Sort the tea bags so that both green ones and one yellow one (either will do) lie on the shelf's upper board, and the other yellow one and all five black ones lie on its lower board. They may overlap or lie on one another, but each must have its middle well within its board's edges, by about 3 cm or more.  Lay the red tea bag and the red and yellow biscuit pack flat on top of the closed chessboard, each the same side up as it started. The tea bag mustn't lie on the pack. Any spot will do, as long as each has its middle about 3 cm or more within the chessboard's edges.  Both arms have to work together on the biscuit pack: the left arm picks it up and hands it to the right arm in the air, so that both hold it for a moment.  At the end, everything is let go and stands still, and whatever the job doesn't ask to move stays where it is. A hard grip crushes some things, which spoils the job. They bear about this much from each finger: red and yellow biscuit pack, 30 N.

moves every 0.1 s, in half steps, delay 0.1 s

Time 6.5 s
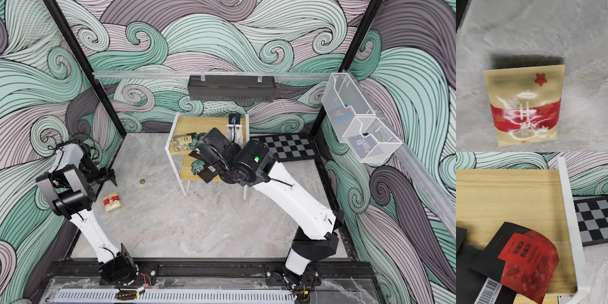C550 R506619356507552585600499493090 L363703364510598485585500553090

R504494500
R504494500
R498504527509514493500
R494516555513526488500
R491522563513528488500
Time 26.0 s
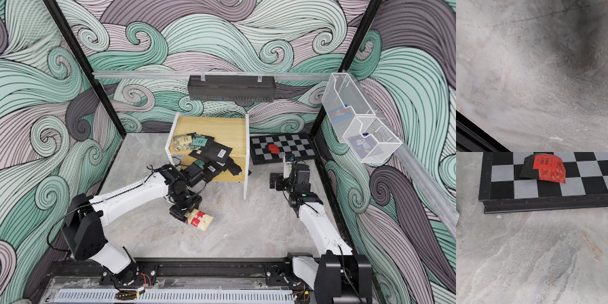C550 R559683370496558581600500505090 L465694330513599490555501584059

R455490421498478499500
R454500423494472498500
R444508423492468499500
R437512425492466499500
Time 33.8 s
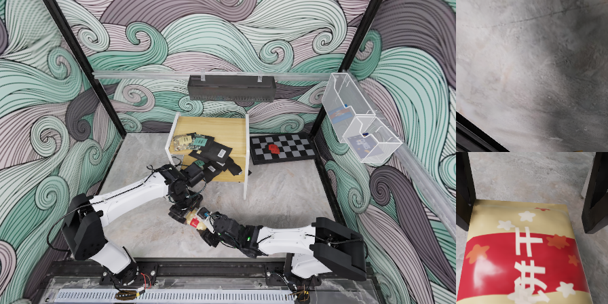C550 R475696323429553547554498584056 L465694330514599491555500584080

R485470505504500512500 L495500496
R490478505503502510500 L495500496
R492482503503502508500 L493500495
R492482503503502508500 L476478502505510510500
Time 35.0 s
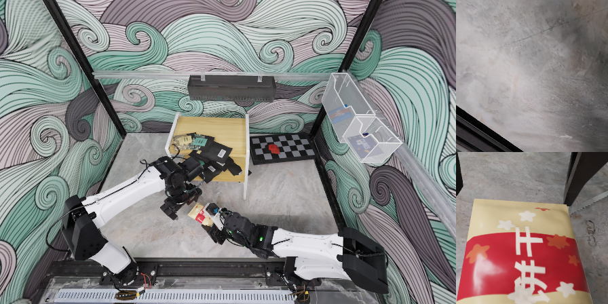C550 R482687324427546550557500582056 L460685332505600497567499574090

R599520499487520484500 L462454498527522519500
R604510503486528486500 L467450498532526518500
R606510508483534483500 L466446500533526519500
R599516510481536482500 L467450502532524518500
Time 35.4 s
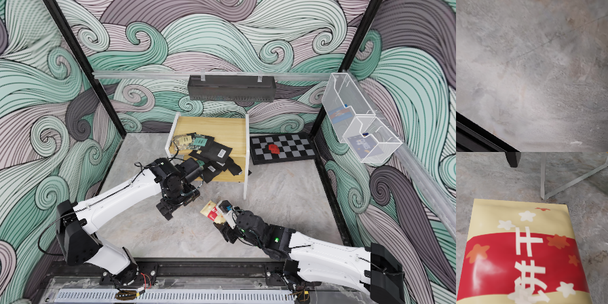C550 R494684324433550555564501577056 L457681332499600507575496566090

R598504514481540482500 L467450502533524519500
R597490515484542485500 L466448504535524522500
R592484518485540488500 L469450503533524519500
R598484518485542488500 L466450504533524519500
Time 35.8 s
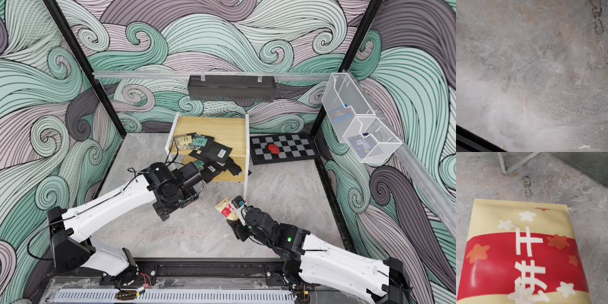C550 R507683326446559561576502565056 L456676331495598520582493556090

R601488517485544488500 L466448506535524520500
R593490514485540488500 L467450507533522521500
R594492517485540488500 L467450507535522522500
R596492524485542488500 L467450509536524522500
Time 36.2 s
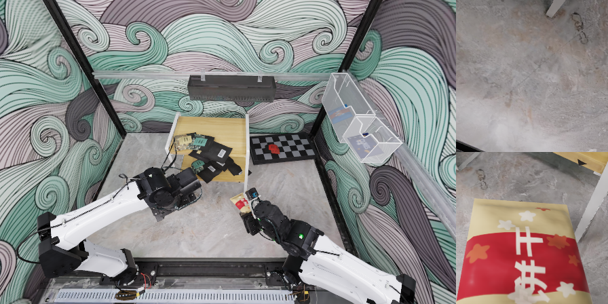C550 R520679330461564566587502549056 L455670331493594534589491545090

R582494521487536489500 L467452507535522520500
R574502526494528493500 L467452509535522520500
R568508535501522496500 L467456509533520521500
R573508545507518498500 L469458509534520524500
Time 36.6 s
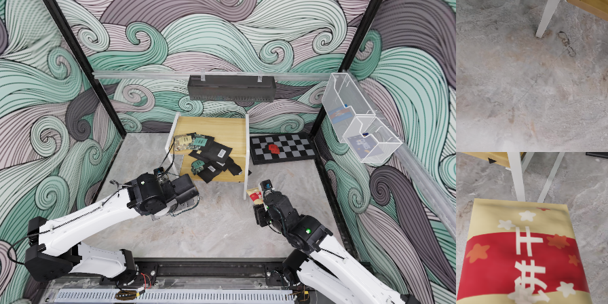C550 R534677335478568570596500530056 L453665331493588548594489533090

R563514554513514501500 L470458510534520524500
R550518560515508501500 L470458510534520524500
R541518567516504502500 L472456513535520522500
R524512556516500502500 L473462513529516520500
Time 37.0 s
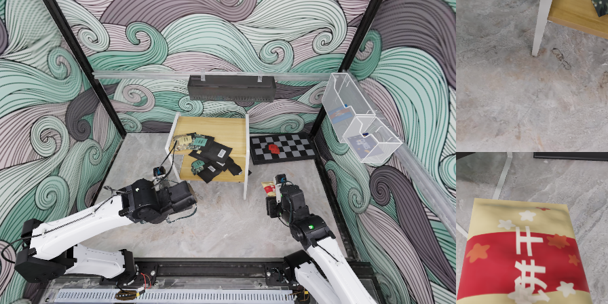C550 R547679343490566574599499515056 L452661331493581559597492522090

R526508561519502501500 L475460514530516518500
R528506566521504502500 L477456515530516518500
R542508576523510502500 L480452514532518518500
R536508563519508501500 L482456513528516515500
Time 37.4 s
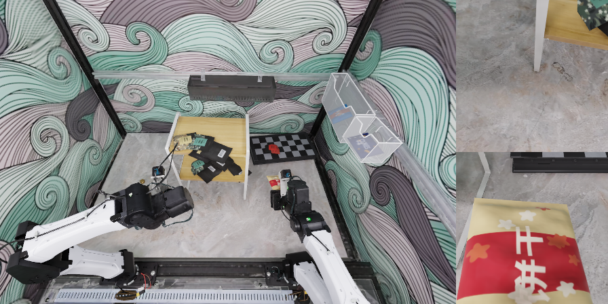C550 R553682352494563578600499509056 L451657331494574567599497513090

R533504566521506502500 L486440520528514511500
R533500570525508503500 L490424526525514507500
R542498580527512502500 L494404532526514506500
R532500563523510502500 L496410528523512502500
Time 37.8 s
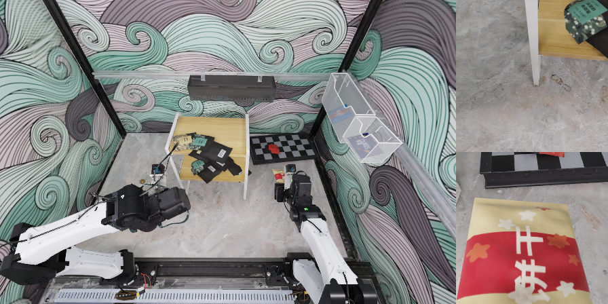C550 R560686362499560580600500502056 L451651333497569572600500504090

R530494567522506500500 L498412533522510504500
R532492572519504501500 L503416537521510506500
R541498584515502499500 L507404543521512506500
R531486572515500499500 L505418536520510503500
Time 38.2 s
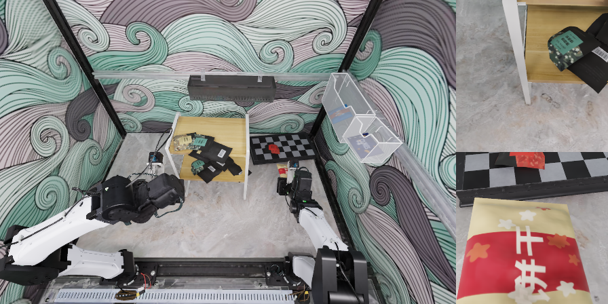C550 R566691372503558582600500496056 L453640337503564577600499497090

R528470579522500498500 L510424536520512503500
R526470583522500498500 L516430536518514505500
R533480594518500498500 L524424543518514503500
R527484575516500498500 L523434536517512500500
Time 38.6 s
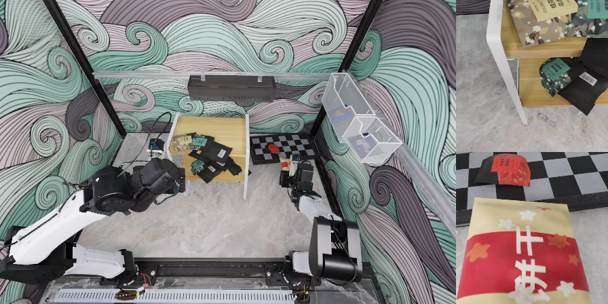C550 R571693383504556583600501495056 L455630342506559580600501492090

R527482575516500498500 L533444538515512499500
R527484576516500498500 L542452542511512500500
R534488590514502497500 L554450550511512498500
R528490573511502498500 L546458543510510497500
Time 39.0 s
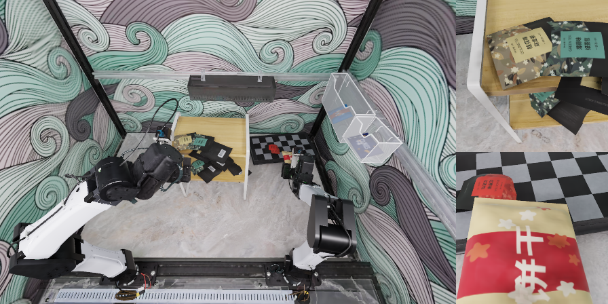C550 R576694395505553584600500493056 L461624348510556582599502486090

R527492570511502498500 L548462542510510495500
R529492575511502498500 L553462546511510493500
R536496586511502498500 L563462554511510493500
R529498569509502499500 L553468546511510493500
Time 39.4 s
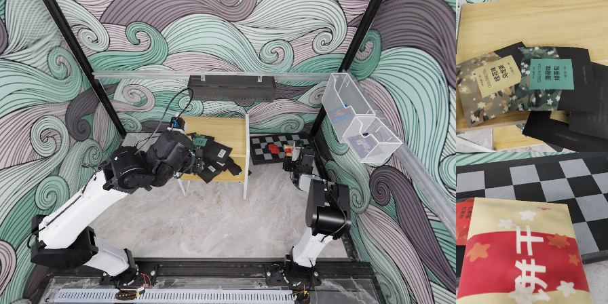C550 R581696406507552585600500492056 L469622355514556582598503481090

R528500566509500499500 L532472529510506495500
R529500571509500499500 L510470512510504495500
R534502586509502499500 L500466506509502493500
R528504566507502498500 L498466506509500493500
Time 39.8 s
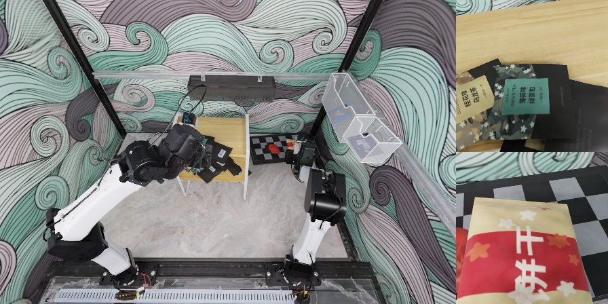C550 R586697418508550586600500490056 L475622359517555582597504477090

R525512563506502500500 L498470506509498493500
R527520564 L495470507509498493500
R524520556 L495472507509498493500
R515532540 L495472507509498493500
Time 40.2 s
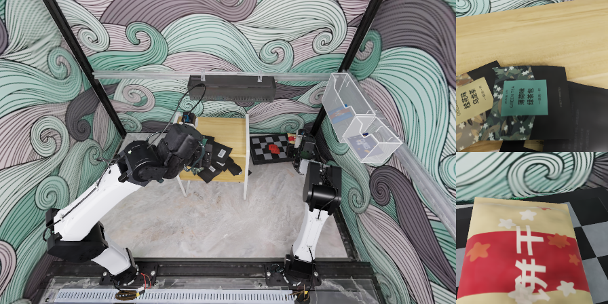C550 R590699429510547588599500489056 L475622358518555582597503477090

R506538524 L495474507508498495500
R502528518502500501529 L495474507508498495500
R500516511502500501529 L495474507508498495500
R499502508504500500517 L495474507508498495500
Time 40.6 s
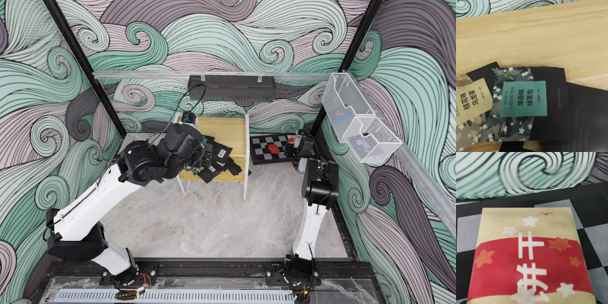C550 R591704433510548587599500489076 L475622359518555582597503477090

R502494507 L495474507508498495500
R502494507 L495474507508498495500
R502496507 L494476504508498495500
R499474487500500500500 L494478504506498496500
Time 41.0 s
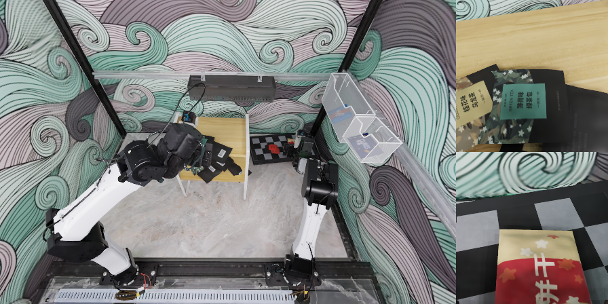C550 R591704433510548587599500489084 L475621359518554582597503477090

R499452468496500500500 L493484502505498498500
R498450465 L491486501
R497434447 L494492500
R497436439498498499500 L494492500
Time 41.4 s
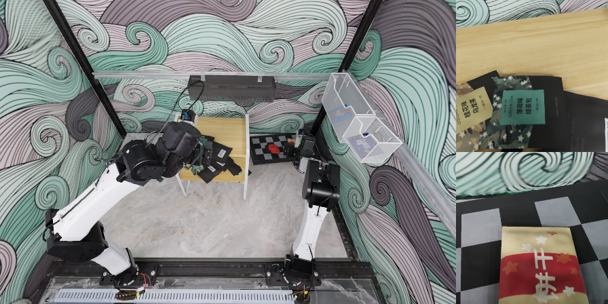C550 R591700430510550586599500489084 L476619359519552583597502477090

R496452432493498502500 L494492500
R496462438493496502500 L494492500
R495472445496496500500 L494492500
R493484450496494500500 L494492500
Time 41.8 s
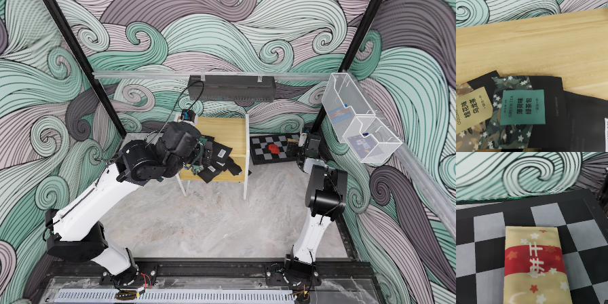C550 R591691423510550586599500489084 L476619359519552583597502477090

R494488455496496500500 L494494500
R493486463 L494494500
R493484467497496501500 L496496500
R494484470 L496496499
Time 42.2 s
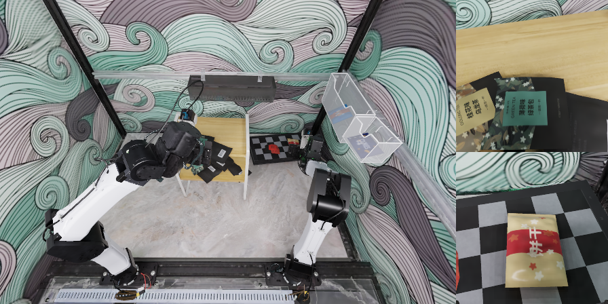C550 R591690418508552585599500490084 L475619359518552583597502477090

R494486470 L496496499
R495488468 L496496499
R494488470 L496496499
R494488476 L496496499
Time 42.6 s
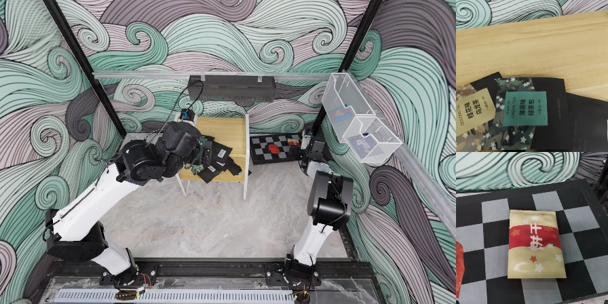C550 R591688415508552585600500491084 L475619360518552584597502477090

R496492481 L496496499
R497494486 L496496499
R497496486 L496496499
R497496486 L496496499
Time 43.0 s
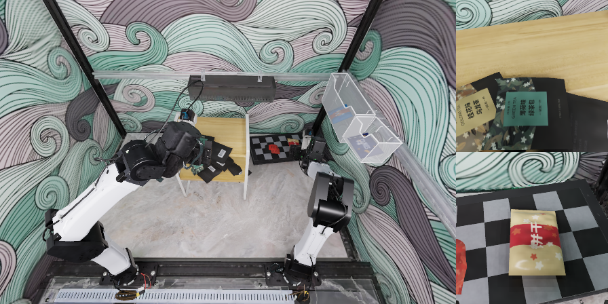C550 R591688414508552585600500491084 L475619360518552584597502477090

R497496486
R497496486
R496494488
R497494490
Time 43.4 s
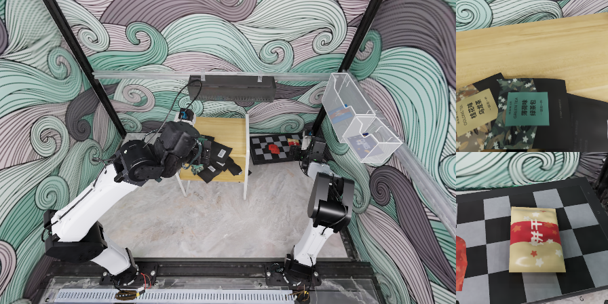C550 R591688414507552585600501491084 L475618359518551584597502478090

R497496490
R497496490
R497496492
R497494492
R498494493
R497494492
R497494492
R497494492
R497494492
R497494492 L512512526496502505500
R498494493 L521520553492504510500
R500496496 L530528567491506514500
L543548572487510518500
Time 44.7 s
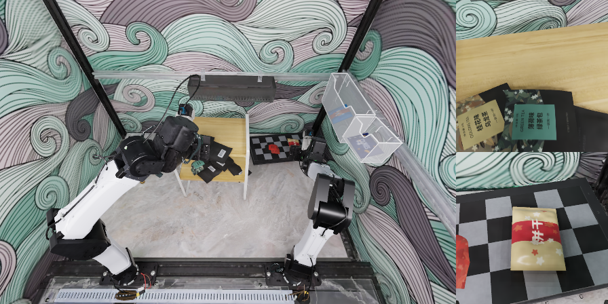C550 R590687413507552585600501491084 L474617364516551585598502480090

R501504498 L548558570483514521500
R501504498 L545552562482514519500
R501504498 L533554543483514517500
L524560522484512515500
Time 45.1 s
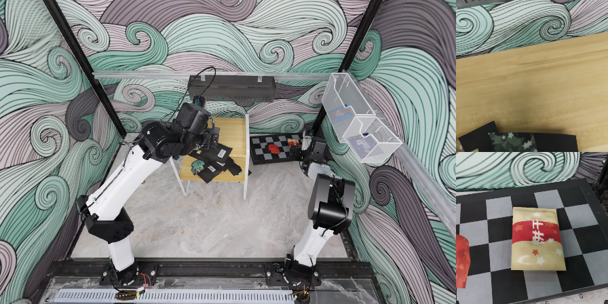C550 R590687413507552585600501492084 L480621377514554583597508478090

L516566504482510513500
L515566499484508509500
L513562499487506506500
L512550496492506499500
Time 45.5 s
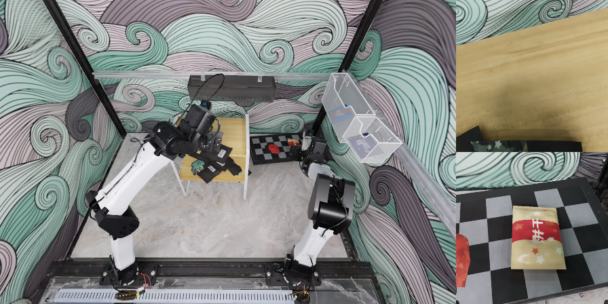C550 R590687412507552585600501492084 L481631379512561578596514474090

L497520497498504495500
L484514496495506496500
L478512500494504500500
L476514502494506500500
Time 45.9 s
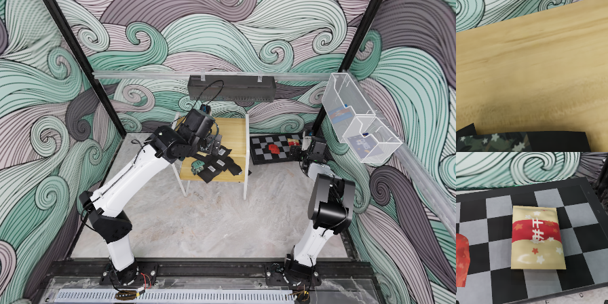C550 R590687412507552585600501492084 L479633380513561578596512475090

L481518499492500488500
L484524498488494474500
L491522495490494477500
L502520494489496483500
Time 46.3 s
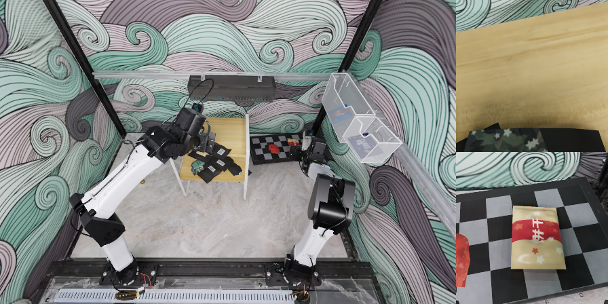C550 R590687412507552585600501492084 L475634381515561578597506477090

L509518493491500490495
L511516493491502495495
L511516493493504495494
L511516493493504497494
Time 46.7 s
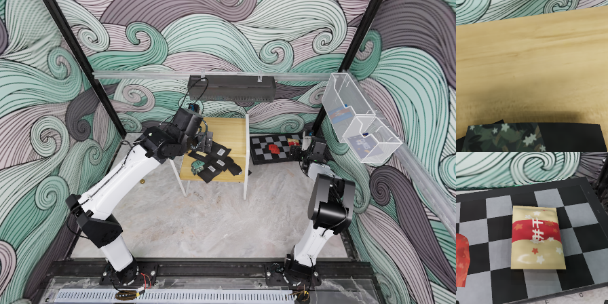C550 R590687412507552585600501492084 L474634381516561578598502479086

L509516493493504497495
L509516493493502497495
L510488491496504499507
L511460487
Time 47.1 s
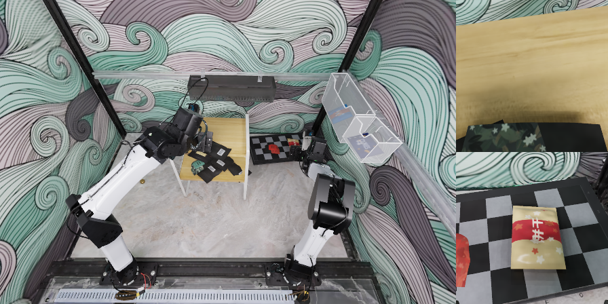C550 R590687412507552585600501492084 L474634381516561578598502479085

L514436486500506500500
L513438483499506504500
L508486484492506510500
L508526484485506516500
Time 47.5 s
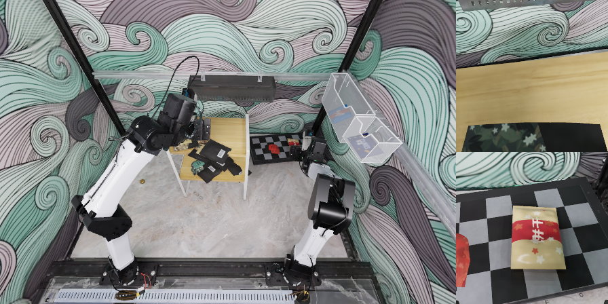C550 R590687412507552585600501492084 L474617381520554582598496479085

L507552488482504519500
L512546492486504514500
L513534494490504509500
L513528494491504507500
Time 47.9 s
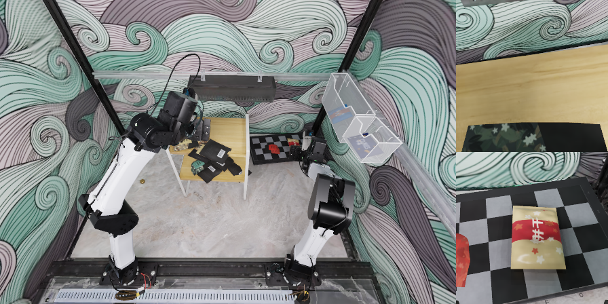C550 R590687412507552585600501492084 L474619380518557580598500478085

L513526494493504506500
L513524494493504506500
L512524496493504506500
L513516494495504502500
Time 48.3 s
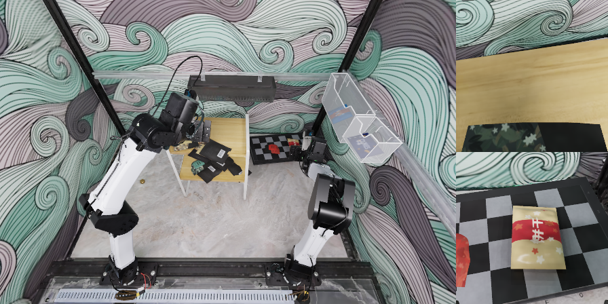C550 R590687412507552585600501492084 L474620380517559579598501478085

L513514494495504502500
L513514494495504502500
L513514494495502502500
L513516494495504502500
L512518496494504504500
L514522497494502504500
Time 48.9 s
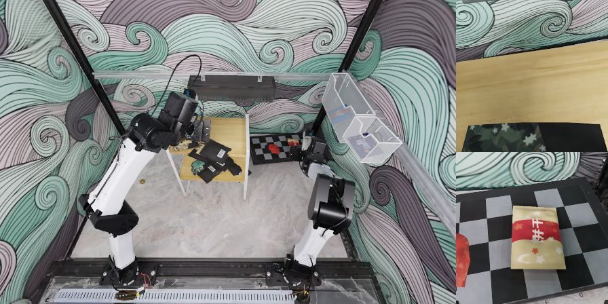C550 R590687412507552585600501492084 L474619380518558579598501478085

L514522497494504504500
L518524526497516503500
L524528554502528501500
L528524556503530499500
L530512567507534494500
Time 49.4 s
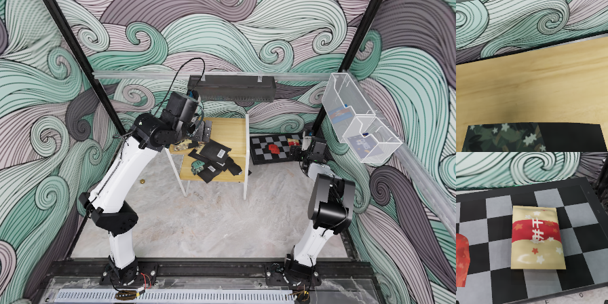C550 R590687412507552585600501492084 L474623384520560578596503473085

L542494569512542490500
L546498560510540491500
L546516569507542492500
L551526573507548492500
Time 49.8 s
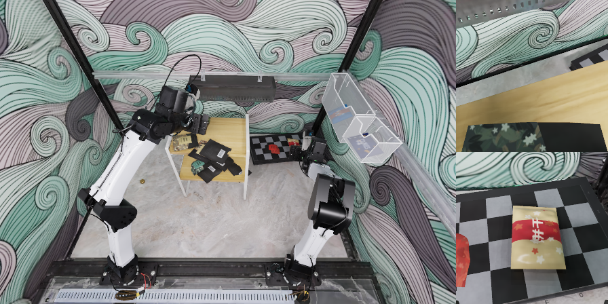C550 R590687412507552585600501492084 L474623394531556577592502462085

L547532556501540496500
L541534537496530499500
L541536511491520501500
L534546496486516503500
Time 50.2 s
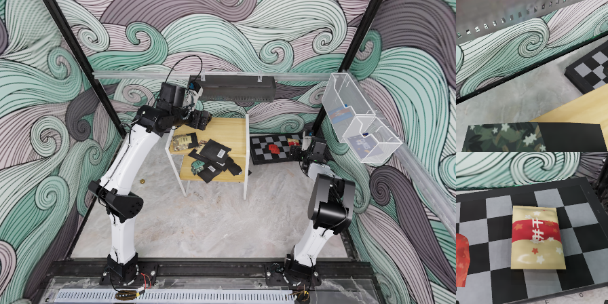C550 R590687412507552585600501492084 L476627404540554574587502451085

L524544492485512505514
L524538492488510504505
L524534494489510502500
L524532494489510500500
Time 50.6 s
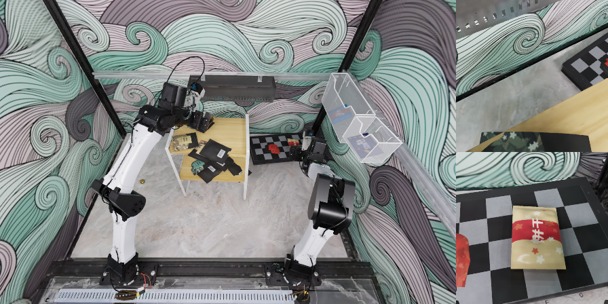C550 R590687412507552585600501492084 L476629404541556572586502449090

L524530494491508501500
L523528496491508501500
L519500490497508497500
L515472484503508493500
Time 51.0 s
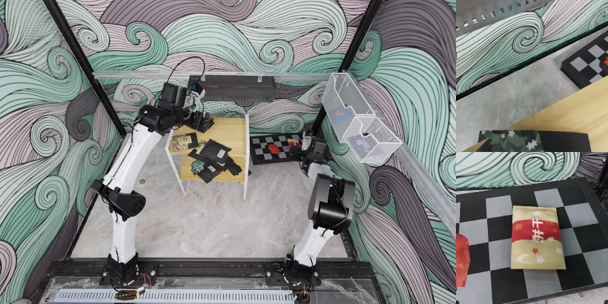C550 R590687412507552585600501492084 L476629404541557571586502449090

L517458472506514489500
L518458464507520488500
L528476449501536487500
L538480435499548487500
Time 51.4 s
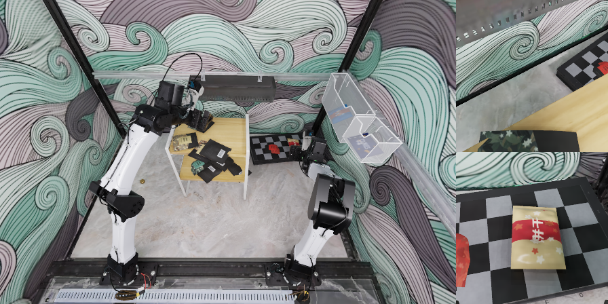C550 R590687412507552585600501492084 L477625401545554571584501446090

L548484430499558485500
L550492431497562486500
L550500429497564486500
L552502426495566485500
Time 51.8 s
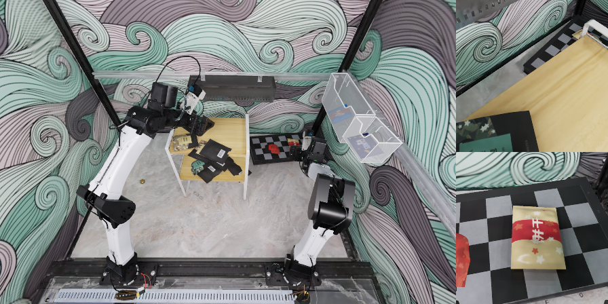C550 R590687412507552585600501492084 L481623393562553558570496429090

L550504419494566487500
L549496416495568485500
L543498416492564486500
L537504420489558489500
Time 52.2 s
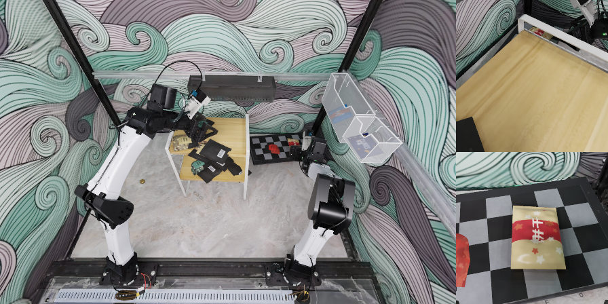C550 R590687412507552585600501492084 L486624385578550538548492413090

L533506431491550490500
L526508450490538492500
L524520460487534495500
L522520465486530497500
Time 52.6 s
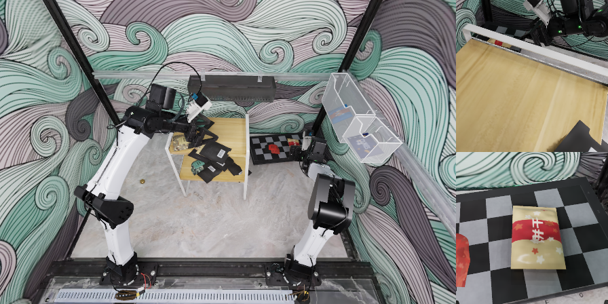C550 R590687412507552585600501492084 L489622377585547523530491405090

L523522468486530497500
L522522465486528497500
L521522463484528496500
L521520463484528496500
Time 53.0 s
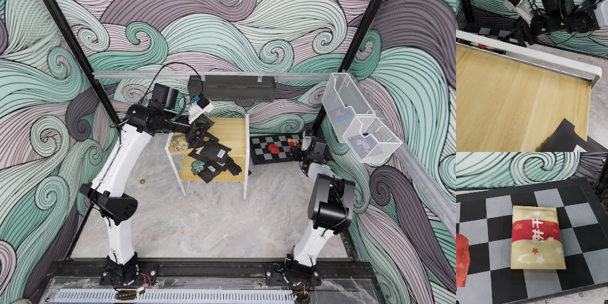C550 R590687412507552585600501492084 L491623374587547515521490403090

L519516467487524495500
L517518472486520497500
L515518478486516497500
L513518482486512497500
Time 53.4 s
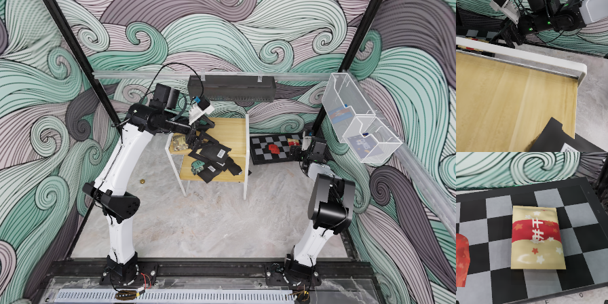C550 R590687412507552585600501492084 L491623372588546509515490402090

L513516483486512497500
L514516486486510497500
L513512483488510498500
L515514484488510498500
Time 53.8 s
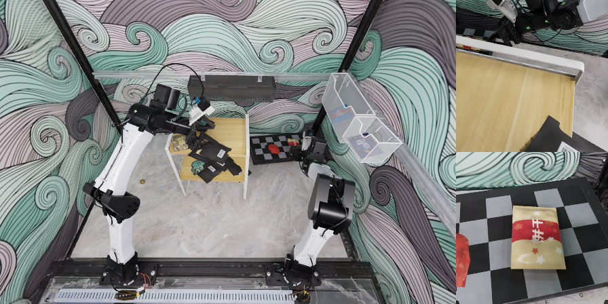C550 R590687412507552585600501492084 L491623372588546508515489402090

L512512485488510498500
L511514487488510498500
L511512487488510498500
L514514486488510498500
L514514486486510497500
L514516486486510497500
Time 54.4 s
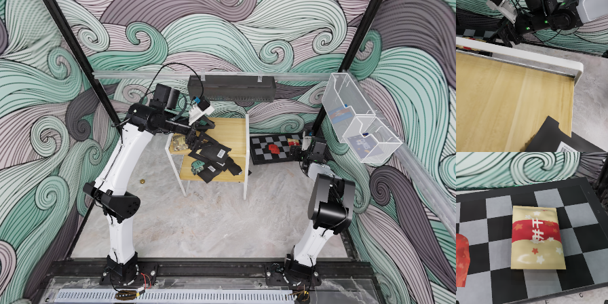C550 R590687412507552585600501492084 L491623372588546508514490402090

L513516488486510497500
R473498486500486500495 L507516475497508501500
R445496470502474501495 L503514463509506505500
R434492466502470501494 L499508457516504508500
R422476464506464500494 L497482452531502508500
